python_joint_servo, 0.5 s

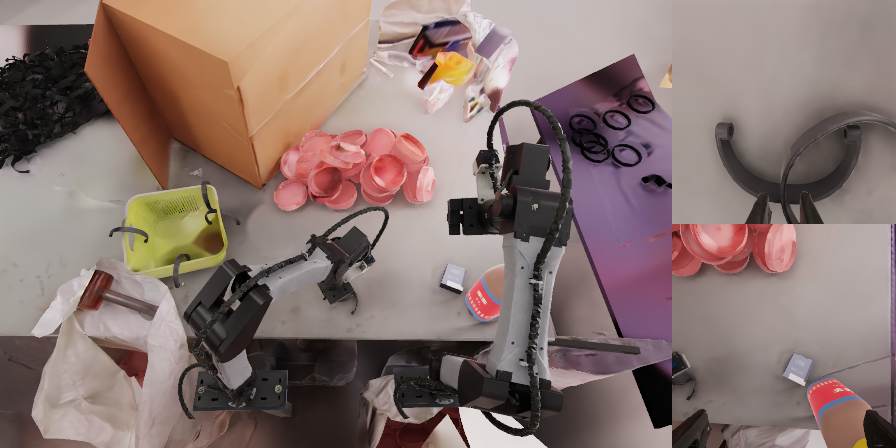R joints -12 76 98 -84 -7 -12, 271 -268 319, 48 2 -88, 3 -100 -1, 93. L joints -45 102 62 -47 -5 16, 234 17 35, 11 1 -99, -86 -50 -10, 19. Camera -100 -12 974, 48 2 -88, -1 -100 -2
right.servo_j([-0.213, 1.327, 1.715, -1.474, -0.120, -0.211])
right.gripper.move(0.093)
left.servo_j([-0.780, 1.772, 1.079, -0.812, -0.086, 0.271])
left.gripper.move(0.019)

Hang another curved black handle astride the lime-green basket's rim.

left.servo_j([-0.781, 1.798, 1.068, -0.777, -0.087, 0.270])
left.gripper.move(0.014)
